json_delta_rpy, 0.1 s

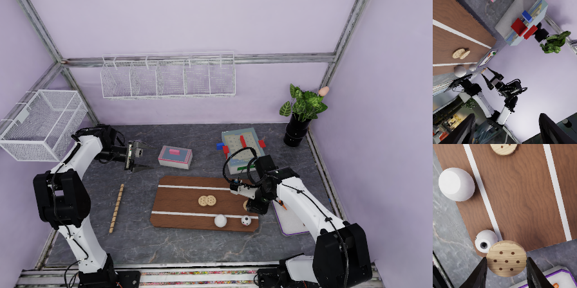R 231 -194 94, 8 30 -95, 92 -38 -4, 43. L 375 174 210, 5 -95 -32, 71 -19 68, 69. Camera -118 -63 881, 64 -1 -77, -2 -100 -1

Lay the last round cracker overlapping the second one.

{"right": {"position": {"x": 4.8, "y": 12.6, "z": 0.4}, "rotation": {"roll": 0.5, "pitch": -0.2, "yaw": 2.1}, "grip": 0.00}, "left": {"grip": 0.77}}
